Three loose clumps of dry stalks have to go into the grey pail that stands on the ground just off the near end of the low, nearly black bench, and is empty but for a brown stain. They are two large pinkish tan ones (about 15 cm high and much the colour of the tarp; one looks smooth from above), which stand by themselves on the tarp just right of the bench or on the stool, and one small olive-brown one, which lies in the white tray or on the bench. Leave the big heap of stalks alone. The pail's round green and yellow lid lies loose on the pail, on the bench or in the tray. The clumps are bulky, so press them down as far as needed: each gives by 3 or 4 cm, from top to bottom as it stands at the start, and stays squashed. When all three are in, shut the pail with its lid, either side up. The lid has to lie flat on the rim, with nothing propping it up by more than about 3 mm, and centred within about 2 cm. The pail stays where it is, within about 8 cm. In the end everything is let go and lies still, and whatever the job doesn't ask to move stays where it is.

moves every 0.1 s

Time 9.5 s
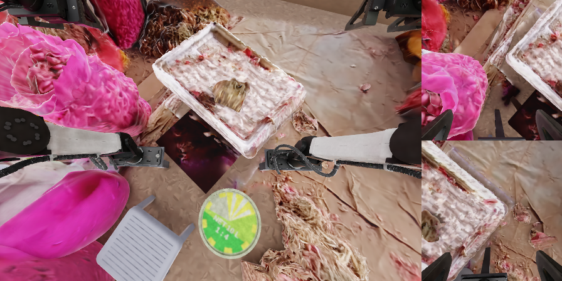C574 R596562335504589545600499492094 L419563345504588548600498495094

R491508492496496495500 L508508490496499502500
R481515484492493490500 L516516479492498504500
R467524474489487486500 L529525466488500505500
R460525465490484484500 L535527456487499506500
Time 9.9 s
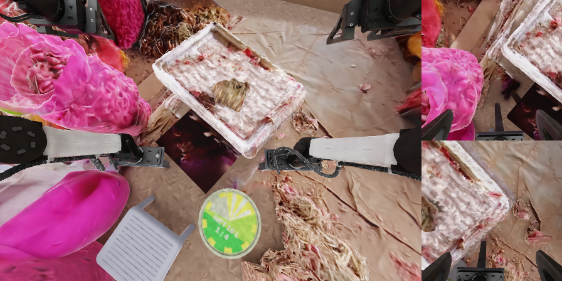C574 R587569332505593537599492506094 L427569341503592540599501490094

R456529456490482483500 L540530446487500506500
R454533452489480482500 L541534441486500506500
R456537449489478482500 L540538438485500506500
R459539448490478482500 L538538438485499506500
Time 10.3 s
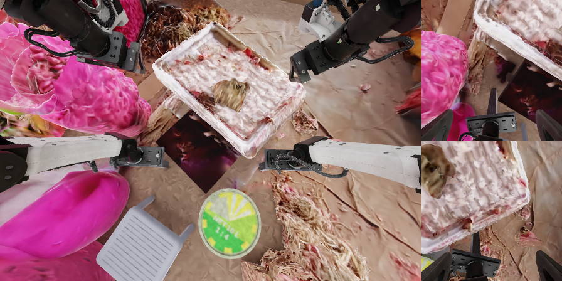C574 R566581318509595529589480540094 L445580324502596527597505476094

R466538446492479483500 L536539436486499506500
R470536444494478484500 L534539435487500506500
R478534441496478485500 L531538433489500506500
R483532439497478486500 L529537433490500505500
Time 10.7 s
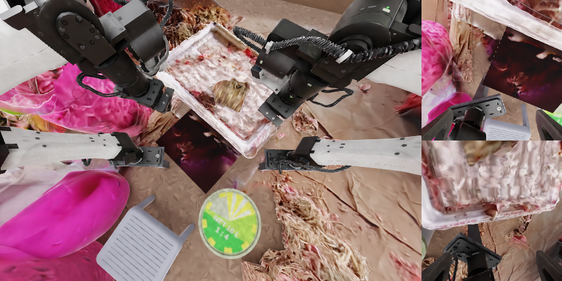C574 R551595299514596524566473571094 L460594303498599513592507462094

R492529438499478487500 L529537433491500504500
R498527438500478488500 L531538434492500502500
R505526437500478489500 L533540432492501501500
R509525437499478491500 L533541431492501500500
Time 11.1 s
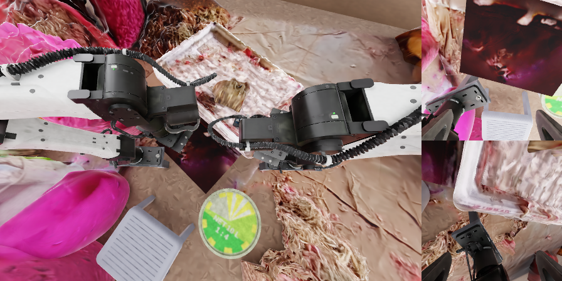C574 R546605277514595527534469589094 L470606280495600507585508449094

R512526435498478493500 L531541429492502499500
R513526433497477495500 L530540428492502499500
R516529429495476497500 L528541427493503498500
R517532425494475499500 L527542427494504497500
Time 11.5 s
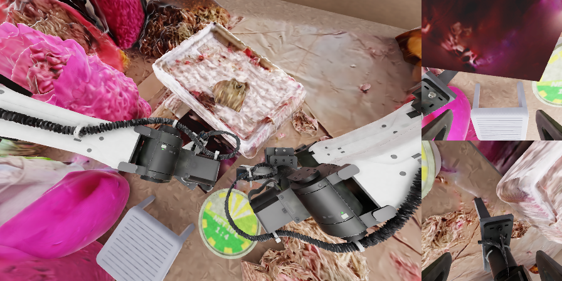C574 R548613257510595530502470595094 L478617260496600502579505439094

R520537423492475500500 L525543429495505496500
R520540422490475501500 L525544431495505495500
R515544424489476501500 L524542436495505495500
R510547426489476501500 L525539440495506494500
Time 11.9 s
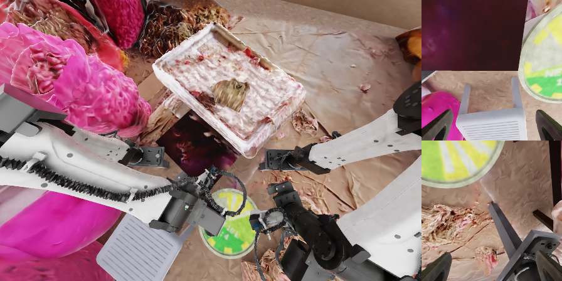C574 R555627230499597524465478591094 L484635236497600500570502428094

R500547432490479501500 L527533445495505492500
R492544436490481501500 L528529449496506492500
R484537442489484501500 L526526458497505492500
R479531443488485501500 L524525466498504493500
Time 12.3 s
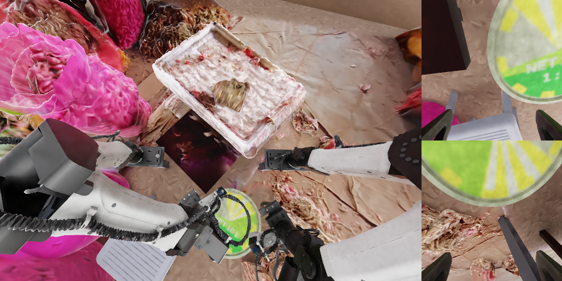C574 R554641216496598519451481585094 L490644222502600497563496423094

R479524447488487501500 L518521476499503495500
R480521454490489500500 L515518483501502496500
R484517465493492500500 L511510489501501497500
R486514474495494499500 L507505494
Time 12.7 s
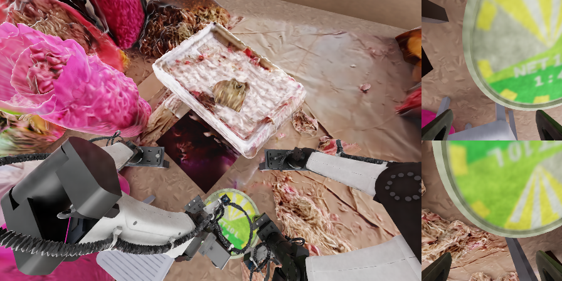C574 R548650202494599509441489580094 L494651216506600495560492421094

R490508484497496499500 L505501498
R494502489498497499500 L503501500
R496499493 L503501500
R497498494 L502501501
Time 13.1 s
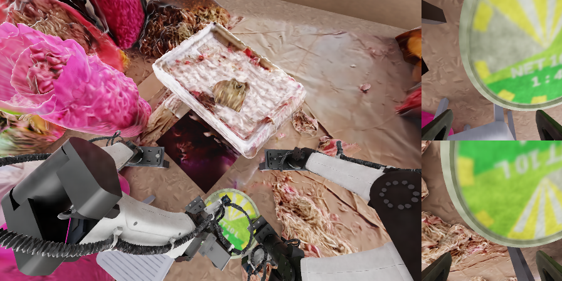C574 R547652200493600507439490579094 L495651215507600494560491421094

R498499495
R498499496 L499501501
R499499498 L498501502
L498501502
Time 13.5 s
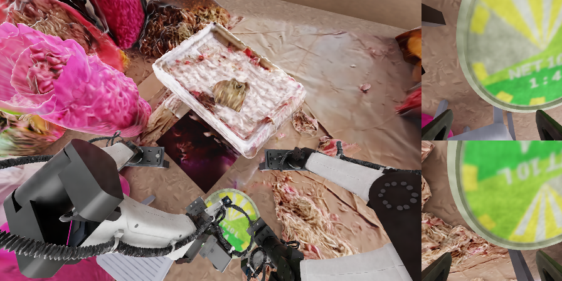C574 R546652198493600506439491579094 L495651215508600495560491420094

R501500502 L498501502
R501500503 L498501502
R501500503 L497500502
R501500504 L497500502
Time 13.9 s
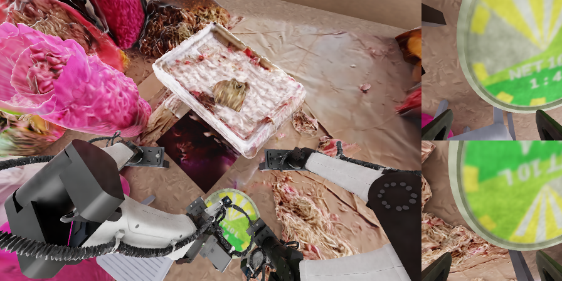C574 R545652198493600505439491579094 L495651215508600495560492420094

R502500503 L498500502
R502500503 L498500501
R501500502
hold
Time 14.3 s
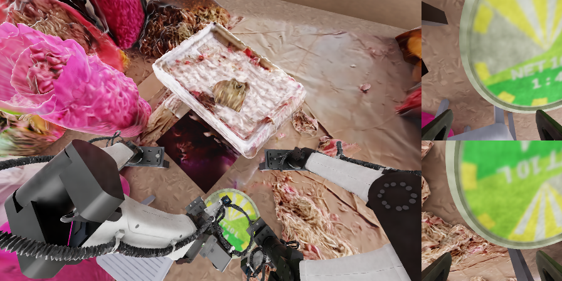C574 R546652199494600507439491579094 L495651215507600496560493421094

hold
hold
hold
R501514493 L501513494
R502527486 L501526487
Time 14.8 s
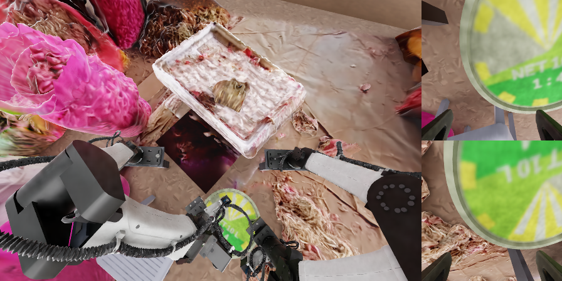C574 R546654199495599509439490578094 L494653215506600497561494421094

R502534487 L502533488
R500532487497501502500 L505533489
R499522485494501503500 L510523491497499496500
R499518485494501503500 L511518492496499495500
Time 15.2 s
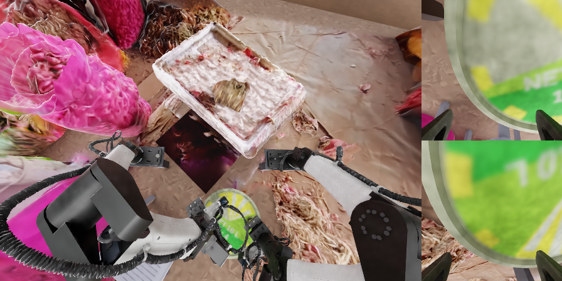C574 R546663199496599511438488578094 L493663214503600499560498420094

R499515488494501503500 L510515493496500496500
R500513490495501502500 L508513494497500496500
R501509491496501502500 L507510495497500497500
R502507493496501502500 L506508496498500497500
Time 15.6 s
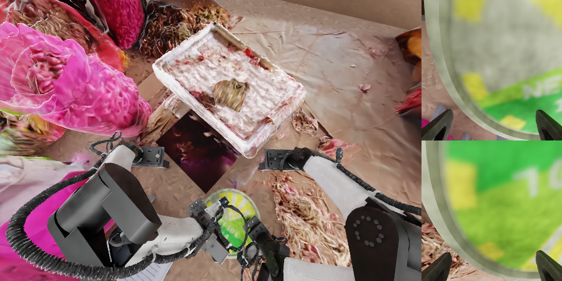C574 R546666198495599510439489578094 L493666213504600498560496420094

R502505494497501502500 L505505497498500497500
R502505494497501501500 L505505497498500497500
R502505494497501501500 L505505497498500497500
R502505494497501501500 L504505498
R502505494497501502500 L504505498
R502505495497501501500 L502505499
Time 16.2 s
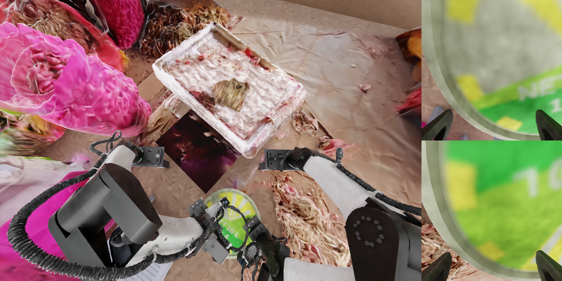C574 R546666197494599510439489579094 L495666212506600497560494420094

R502505496 L500504501
R502505496 L499503502
R502504497 L499503502
R498501499499499502500 L503501500499500498500
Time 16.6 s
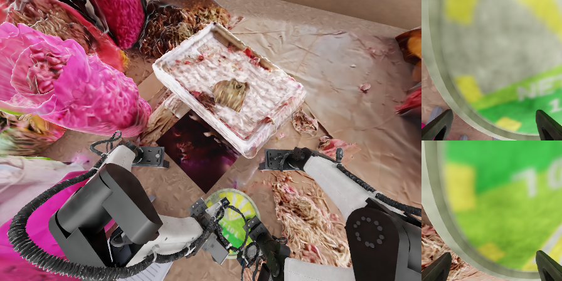C574 R546666197494599510440488579094 L495666212507600496560493421094

R495498501499499503500 L507498497498500497500
R492497503501499505500 L510497496497500494500
R489497504502499507500 L513496494496500492500
R484495508504500510500 L522492487492500487500
R479494513506500514500 L531487481490500483500
R476493518508502515500 L542480473487500479500
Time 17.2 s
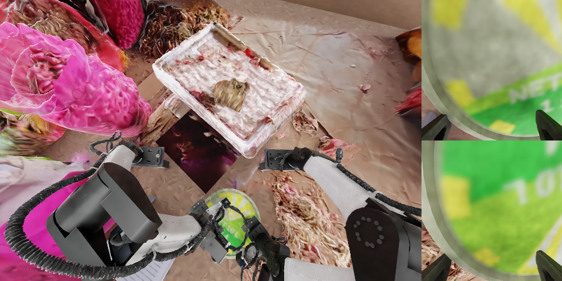C574 R543666197488599511441484579094 L497666211512599493560487421094

R474493521509503515500 L547473469486500478500
R478493520509503513500 L543473471487501480500
R480493519508503512500 L542473471488501481500
R480494519508503511500 L542473472488501481500
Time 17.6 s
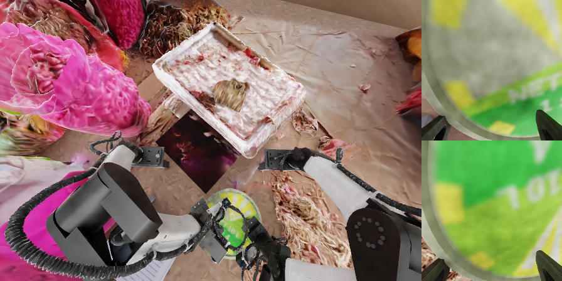C574 R543666197486598511440483578094 L498666211514599492560485421094

R480494519508503511500 L542473471488501481500
R480488519508503511500 L541467472488501481500
R480482519508503511500 L541461472488501481500
R480476519508503511500 L541455472488501481500
R480470519508503511500 L541449473488501481500
R480468519508503511500 L540447473488501482500
R480467517507503511500 L540444472488501482500
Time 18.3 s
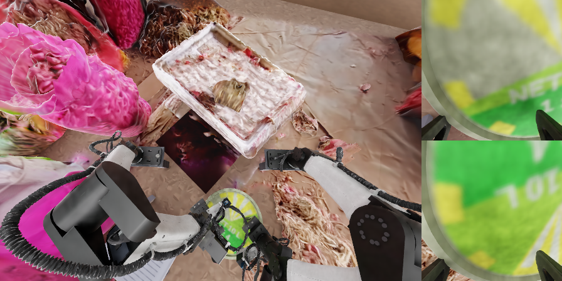C574 R543664198487598513440482578094 L498665211514599492560485421094

R479472516506503511500 L540448471488501482500
R479476515507503512500 L540452471488501482500
R479478515506503512500 L540454471487501482500
R479479515506503512500 L540455471487501482500
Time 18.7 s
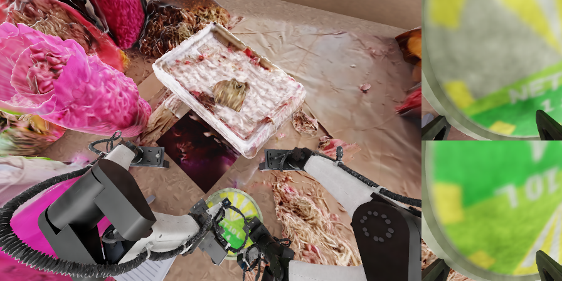C574 R543662199487598513440482578094 L498664211515599493560485421094

R478479514506502512500 L540455471487501482500
R478479514506502512500 L540455471487501482500
R478479514506502512500 L540455471487501482500
R478479514506502512500 L540455470487501482500
R478474514506502512500 L540449470487501482500
R478468514506502512500 L539444471487501482500
R478460514506502512500 L539436471487501482500
R478454513506502512500 L539431472487501482500
R478449513506502512500 L539425472488501483500
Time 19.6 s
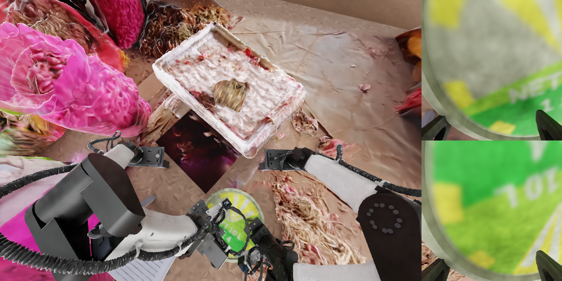C574 R543658199487598513440482578094 L498659211515599492560485422094

R478445513506502512500 L538421472488501483500
R478439515506502512500 L537415473488501483500
R478434516506503511500 L536410475488501483500
R474435527507504511500 L531410487488502483500
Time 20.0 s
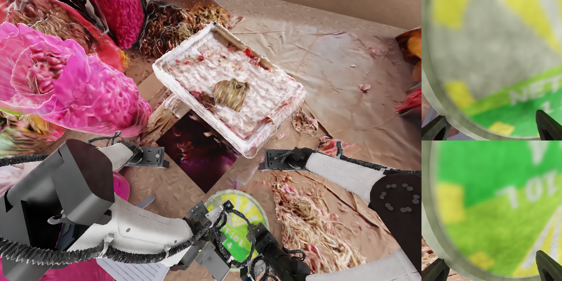C574 R542644197486598511441483579094 L498646211515599492560485422094

R470437538507505511500 L526413498488504483500
R462451557508506511500 L516427516489506484500
R456464571509507510500 L510442533490508484500
R452476581510508510500 L505457543490510484500
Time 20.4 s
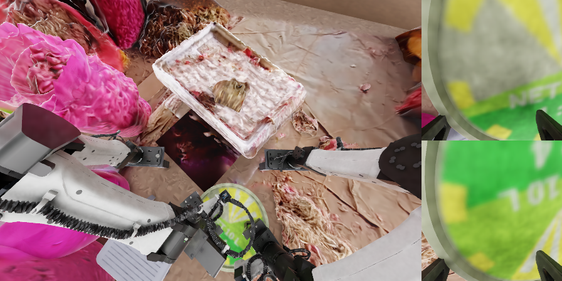C574 R537633202485598508445485582094 L495635220516598492560484421094

R455484585512507509500 L505463542490512484500
R455485581511505510500 L506465539489515483500
R454484577509504511500 L506466537488516482500
R452483574508504512500 L505469537488518482500
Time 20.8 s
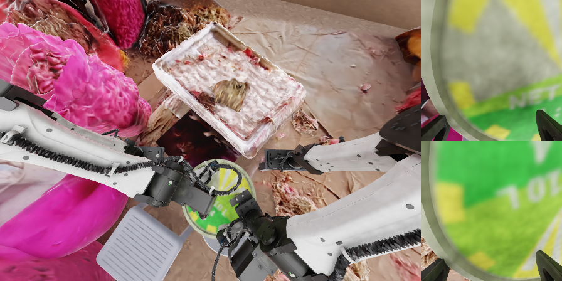C574 R527633226489598513453483587094 L486633246515599494558487419094

R450483571507504513500 L503471537489519483500
R450483567507503513500 L503473534490520483500
R450483563506502514500 L503475532490520484500
R451483557506502515500 L503478528490521484500
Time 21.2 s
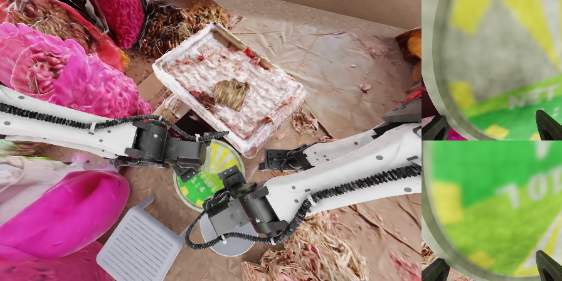C574 R519633245492598516459482589094 L479632267514599494555487418094

R452483553506501516500 L502482525490521485500
R455490544506501516500 L503490515490521486500
R457496538506500516500 L504497507490520486500
R463505527506500515500 L509504494490518486500
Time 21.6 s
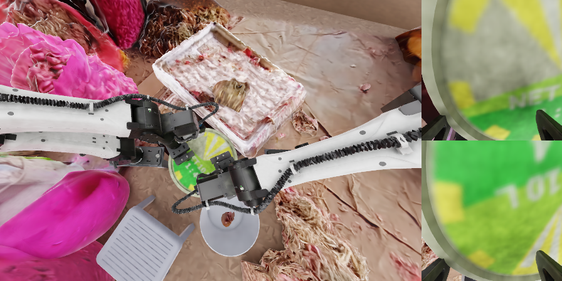C574 R512634255489598516461481590094 L473634279513599492550486414094

R469512520506500514500 L516508487490516485500
R473512514506500513500 L523507483491513484500
R473508513506500513500 L527505485491510484500
R472499512505501514500 L528497487492508484500
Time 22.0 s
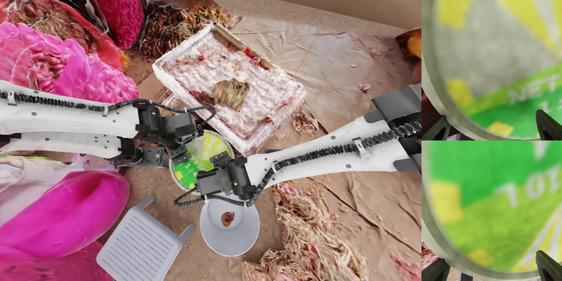C574 R512641257489598516460481590094 L471640278511599489545485412094

R473493513505501514500 L528491487492507484500
R473489513505502514500 L528487487492507484500
R472488512505502514500 L527486487492507484500
R472488512505502514500 L527486487492507484500
R472488512505502514500 L527486486492507484500
R472488512505502514500 L527486487492507484500
R472488513505502514500 L527486487492507484500
R473490512505502514500 L528488486492507484500
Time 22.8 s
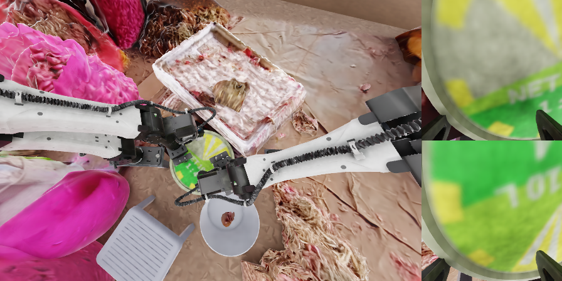C574 R512642257489598516459481589094 L471641278511599489544485412094

R473493510505502514500 L529490485492507484500
R473496510505502514500 L529494485492507484500
R473499510505502513500 L529496484492507485500
R473498510505502514500 L529496484492507485500
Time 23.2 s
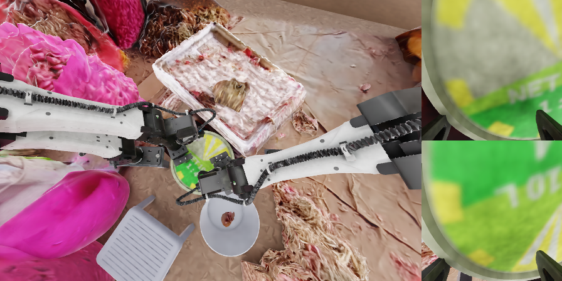C574 R513644257490598516459481589094 L471644278511599489544485411094

R472496510505502514500 L529494485492507484500
R479496507503501511500 L521494489493505487500
R486497503501500507500 L513494493495504491500
R494497500500499504500 L506494496496503495500
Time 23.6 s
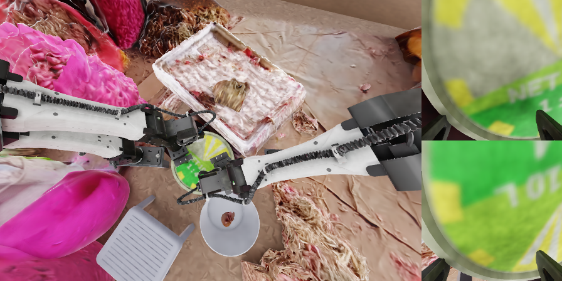C574 R513646257490598516459481589094 L471645278512599489544485411094

R501498497498498501500 L498496500498502498500
R505494493 L494492503498503498500
R509491490 L490488506498503498500
R510477490 L490475505498503498500
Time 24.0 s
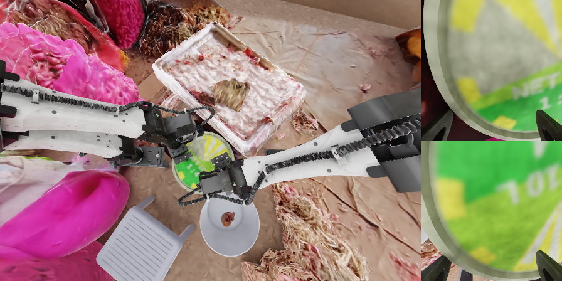C574 R514646256490598516458481589094 L471644281513599491545486412094

R508463490 L490463501497504498500
R506448494 L491450497497504499500
R503439496 L494441496496504499500
R502452497 L492455493496504501500
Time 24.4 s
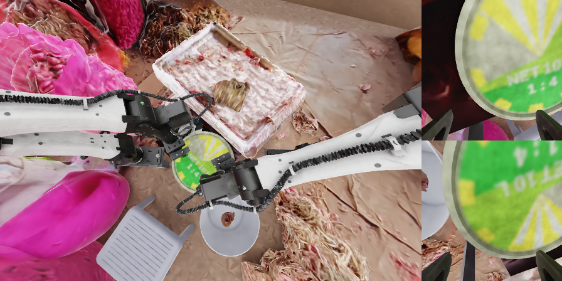C574 R513636254487598515459481589094 L471634283517598492543485411094

R507470498 L488473491495503503500
R512486500500499497500 L485489489494503504500
R510490499 L488491490495503502500
R505490498 L494491492496503500500
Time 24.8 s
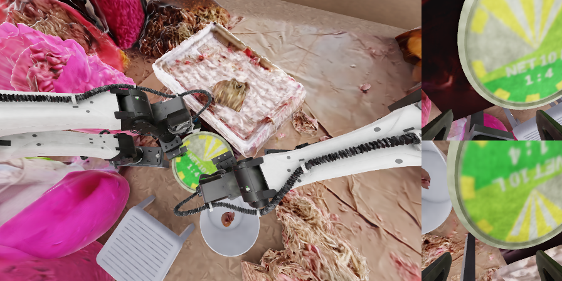C574 R514631254489598515459481589094 L469629282513599491543486411094

R503489497 L496490493496502499500
R501490497 L498491494497502498500
R499491497 L500492496498501498500
R498494498 L500495498
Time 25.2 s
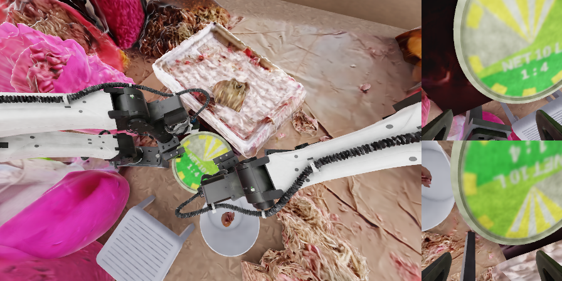C574 R515629254488598515458481589094 L468627281514598488542484411094

R498498498 L500498499
hold
hold
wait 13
R509489509498502497500 L502500501
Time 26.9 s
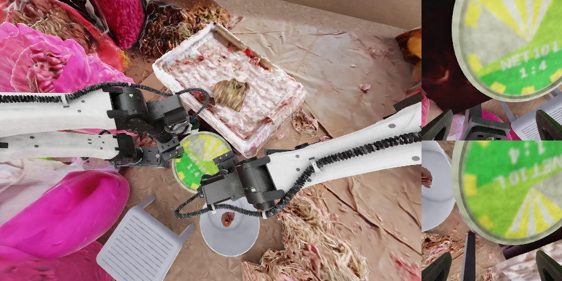C574 R515628254488598515458481589094 L468627280513598487541483411094

R519478518496504494500 L502500501
R529466531494507494500 L502500501
R536460541493510494500
R546463549492512493500
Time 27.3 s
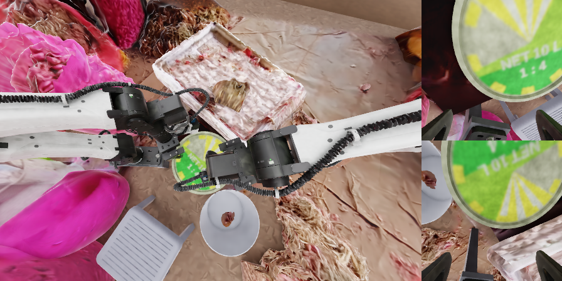C574 R518619261488599510467487593094 L468627280513598487541483411094

R552467552491513492500
R559476555491515492500
R561482553492515493500
R562490548492514494500
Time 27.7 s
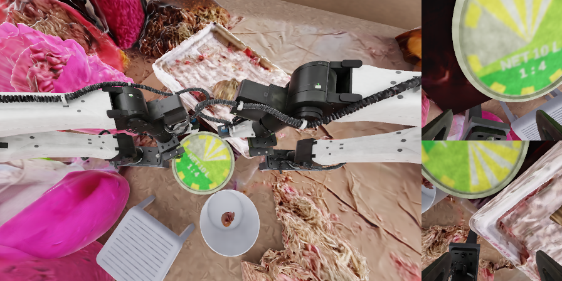C574 R534608284490599505494494600094 L468627280514598487541483411094

R561495542493513495500
R560501537493512495500
R559504534494511496500
R560508531495511498500
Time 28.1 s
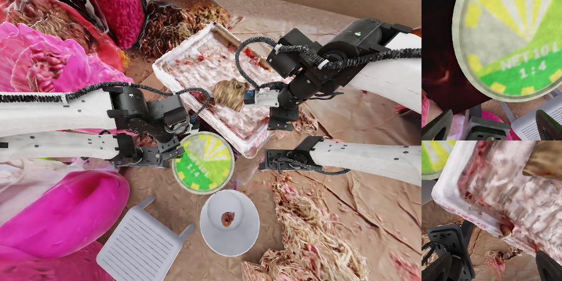C574 R550606299493600504516497599094 L468627280514598487541483411094

R560511530495511499500
R563515529496512500500
R564520529496512501500
R568525531498514502500
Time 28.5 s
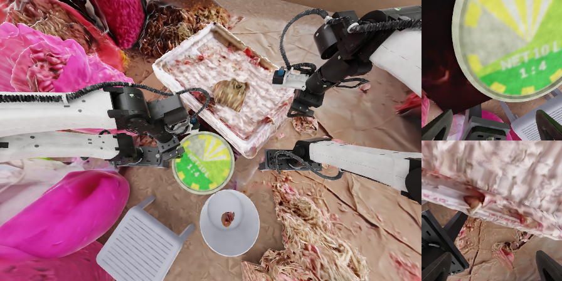C574 R575608312495600504543499590094 L468627280513598487541483411094

R569528533501514504500
R571532532504514505500
R571534532506514505500
R570538531508514505500
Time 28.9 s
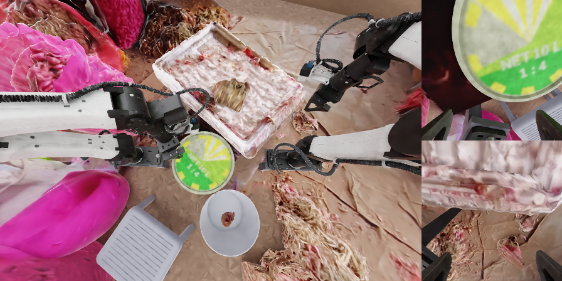C574 R597616319493600505561501579094 L468627280513598487541483411094

R571540532510514505500
R571543532512513503500
R571546531514513502500
R567553527514511501500
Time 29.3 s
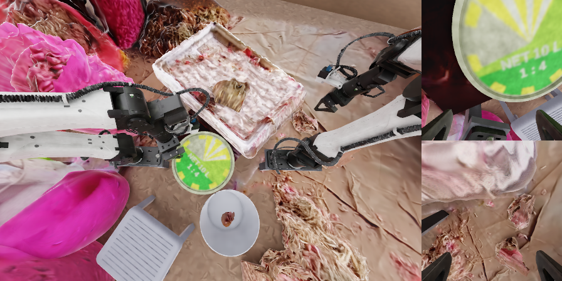C574 R621632325490599513577500563094 L468627280513598487542483411094

R564559524513511500500
R555562519512508499500
R547562515511507498500
R537559511510505497500
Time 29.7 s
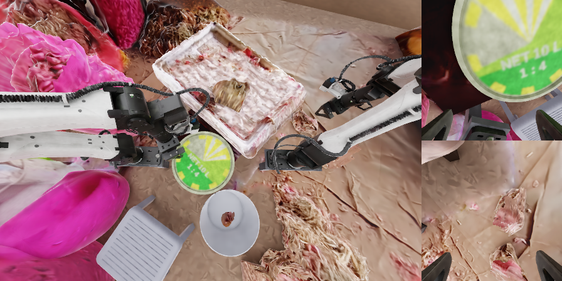C574 R637652328491597521584496554094 L468627280513598487542483411094

R530556508509503497500
R523550506508502497500
R519546503508502498500
R512539500506501499500
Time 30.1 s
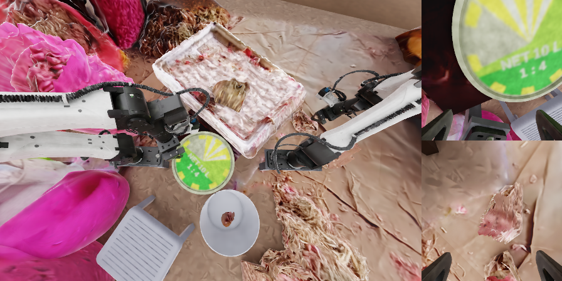C574 R643667329494597525586492550094 L468627280513598487542483411094

R507534497504501500500
R503523497503500501500
R501515497
R500509498
